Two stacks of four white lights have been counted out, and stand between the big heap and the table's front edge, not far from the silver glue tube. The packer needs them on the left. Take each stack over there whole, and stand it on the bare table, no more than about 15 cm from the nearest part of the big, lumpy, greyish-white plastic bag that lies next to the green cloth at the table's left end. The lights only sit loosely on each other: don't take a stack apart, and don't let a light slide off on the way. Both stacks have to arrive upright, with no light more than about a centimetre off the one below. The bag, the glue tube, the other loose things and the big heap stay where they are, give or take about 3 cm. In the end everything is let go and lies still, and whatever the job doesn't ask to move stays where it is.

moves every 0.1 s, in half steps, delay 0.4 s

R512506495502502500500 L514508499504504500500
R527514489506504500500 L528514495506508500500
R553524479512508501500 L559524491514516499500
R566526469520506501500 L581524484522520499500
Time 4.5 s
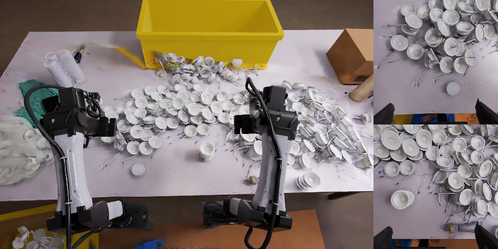C559 R562656346500587549600498504092 L425659343500590545600500501092

R582536454524506501500 L607536477526526497500
R591546449528504501500 L621548474528528495500
R593554443530502500500 L630558472528528491500
R589554442532500498500 L630562472526528491500
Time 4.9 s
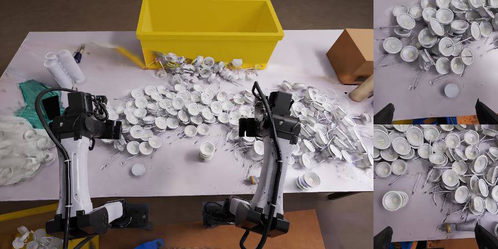C559 R569661344504586550600498497092 L431664344503588547600500493092

R585552440534496496500 L625562474525526489500
R583550440536496494500 L623564474525524487500
R581548438538496492500 L619564476525524487500
R583550438539496490500 L619564476525524487500
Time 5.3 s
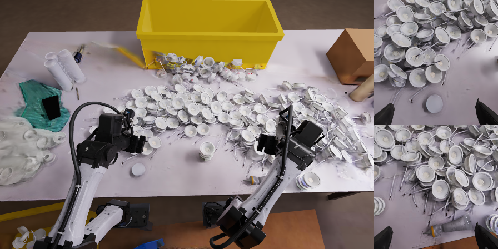C559 R587669334511581557598499483092 L451671341515580559596501473092

R583550434539496488500 L615562478523524487500
R582548432539498486500 L611564480521524487500
R578546424539500482500 L601570483515522489500
R576544418537504480500 L591574483512520491500
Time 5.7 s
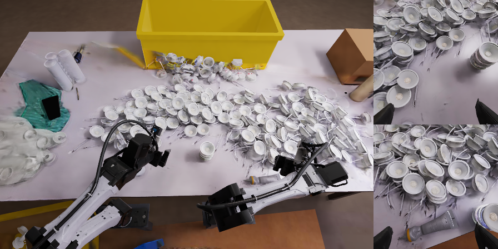C559 R608683318520571567595502470092 L479684337538565566587501450092

R568558425535504478500 L577580486510518495500
R563572435531504478500 L567586489508516496500
R540580466525500483500 L548594494504512500500
R525580489521498489500 L536598498504510502500
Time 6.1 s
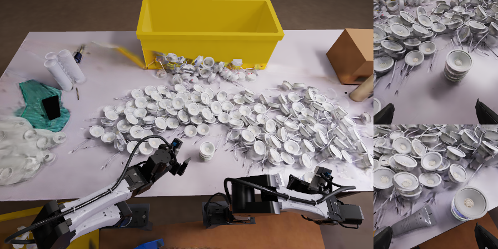C559 R623696302527560575593505463092 L500694334555551566577500436092

R510560508514496493500 L520584497502506504500
R503544512512498497500 L510570497500506506500
R499516510510498499500 L506536494500504504500
R497502510510498501500 L506512496
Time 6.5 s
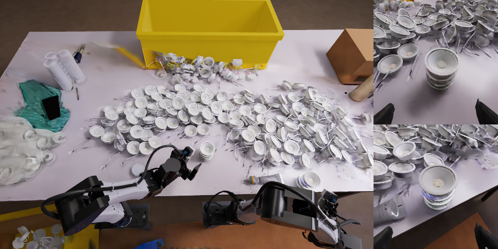C559 R634711291535549580591501459092 L512708334563543564572499430092

R500492508510498499500 L506498496
R500492506510500499500 L508496496
R500492506510500499500 L508496496
R498494506510498501500 L508496496
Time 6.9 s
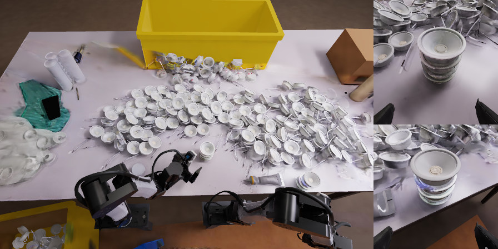C559 R635720291536547581591500459092 L513719334563545564571500430092

R500494506508498500500 L506496498
R500494504 L504496498
R502494502 L504498500
R502496500 L504498500
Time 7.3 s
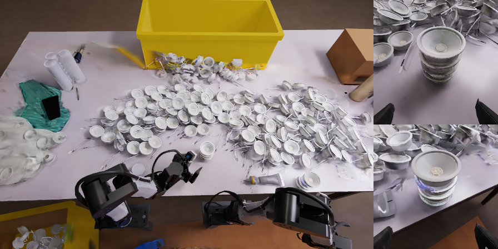C559 R635719292536545582591500460092 L513719334563545563571500430092

hold
hold
hold
R504498498
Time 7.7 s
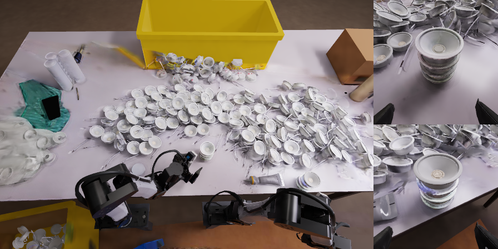C559 R635719292535543583592502460092 L513719333563545563571501429092

R504498498
R504498498
R504498498
R504498498
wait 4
R504512508 L510508506
R509524516 L517520513
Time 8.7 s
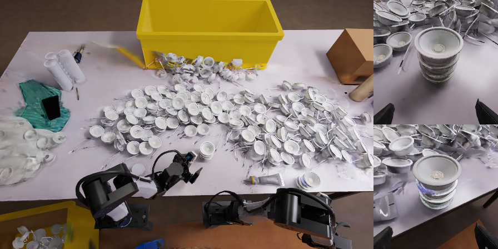C559 R635719292536542583592501460092 L514719333563545563570501429092

R512544533 L529536523
R506564546503502514500 L539544530
R499568556505504520500 L542540536
R497560558505506524500 L540534540
R497546558505506524500 L542520542
R499540556505506524500 L542514544
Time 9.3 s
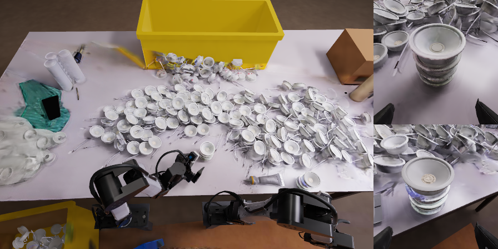C559 R640720294538541583592492462092 L517723336564544563570501429092

R498536548503508524500 L534508542
R496532540501508522500 L526508537
R494528534501508520500 L520510533
R496526532501506516500 L518508531
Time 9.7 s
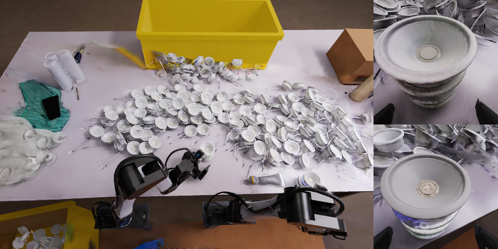C559 R644726304537540584592492463092 L525729341564544563570501429092

R491524520501506516500 L509506522
R488522509499506514500 L501504514
R490518501499506512500 L496506510
R488516501500504508500 L496506508
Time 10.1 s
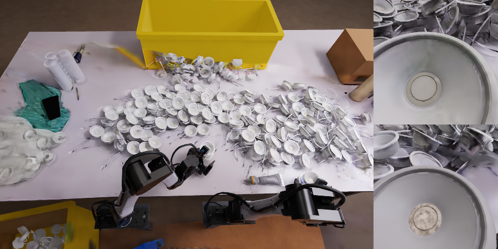C559 R646728311537541584592495462092 L531730346564544563570501429092

R488516503500502508500 L496506508
R488516503500502508500 L496504506
R488516503500502508500 L498502504
R490510501
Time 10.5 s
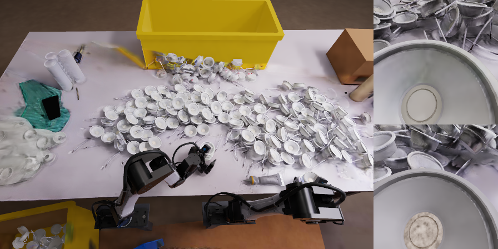C559 R646729312537541583592499460092 L532730347564544563570501429092

R496506500
hold
hold
hold
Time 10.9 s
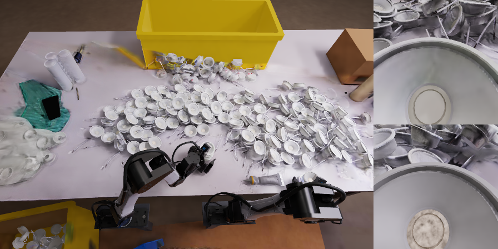C559 R645730313536542583591501460092 L531730348564544563570501429092

hold
R500498500500498498492 L500500500500500500492
R500500500500498498492 L500500500500500500492
R500498500500500498484 L500500500500500500484
R500498500500500498484 L500500500500500500484
R500498500500500500484 L500500500500500500484
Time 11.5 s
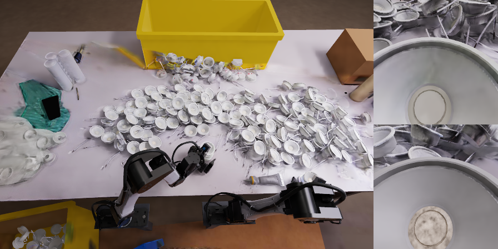C559 R645731312536543583591502459090 L531730348564544563570501429090

R498500500500500500484 L500502500500500500484
R498500500500500500486 L500500500500500500485
R498500500500500500492 L500502500500500500492
R498500500500498500492 L500502500500500500492
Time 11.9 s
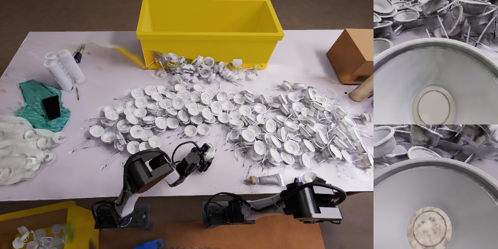C559 R645731312536543583591501459071 L531730348564544563570501429070

R498486500500500500492 L500488498500500500492
R498472500 L500474498
R500440500 L500442498
R504412500 L500412498
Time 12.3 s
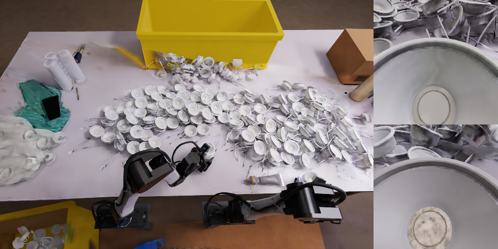C559 R645731312536543583591502459070 L531730348564544563570501429069

R514384501501498488490 L504382500504500494490
R522374501501498484490 L512358507511500487490
R528388501501498482490 L517362511513500483490
R526404501501498482490 L516384509511500485490
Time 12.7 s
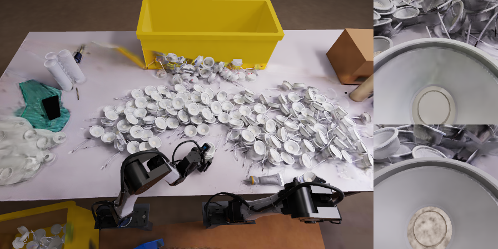C559 R642729312534545583591507459070 L530730348562549561570501429069

R522432501501498484490 L510422504509500488490
R520448501501500486490 L508442502508500490490
R518456501501500486490 L508450502508500490490
R518458501501500486490 L508450504508500490490
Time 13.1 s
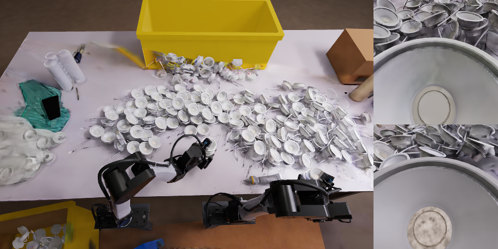C559 R642716312534546582591507459070 L530717348561550561570502429069

R518460501501498486490 L508450504509500488490
R518460501501498488490 L508450504509500488490
R516464501501498488490 L508454502506500490490
R508476502500498492490 L506468502504500492490
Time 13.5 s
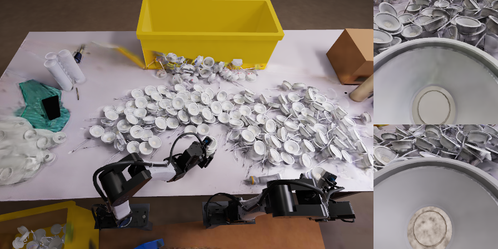C559 R643714312534545582591507459070 L531715348561550561570502429069

R502490502 L504484502
hold
hold
hold
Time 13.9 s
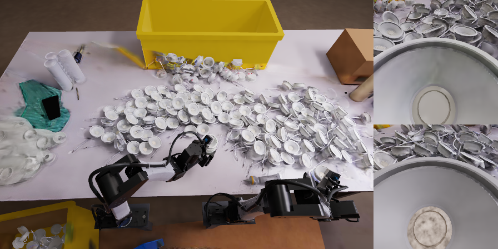C559 R645710312536544582591503459070 L531710348563547562570501429069

hold
hold
R485502513 L484504503500496500490
R473502523500498500490 L466502506500492500490
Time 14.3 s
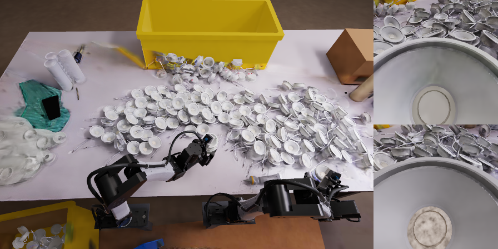C559 R645709312536543582591501459070 L532708349564545563570501429069

R444504545500494502490 L427506512498482502490
R419512560500494506490 L391514517498474504490
R392520575499492510490 L355522519496464504490
R376522580497494512490 L333526522496456506490
R366524577497494514490 L321526519494450504490
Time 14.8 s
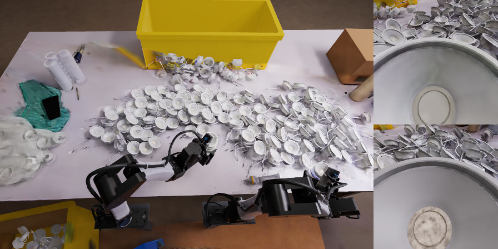C559 R643707316535542584593498462070 L530706349564543564571500429069

R364526573495496514490 L317524517494448504490
R363528563495500514490 L315530509494448504490
R363530555493502514490 L316534501492450506490
R366530543493504514490 L316536493492450506490
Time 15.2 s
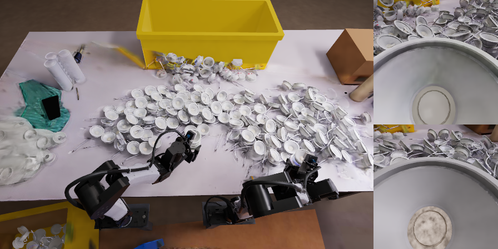C559 R628706329527540587596496472070 L513705353555542572580501439069

R370532537491504514490 L318534487492450504490
R372532530491506512490 L323534481492450504490
R377532524492510510490 L325538475490452503490
R383532514492512508490 L331540467488454503490
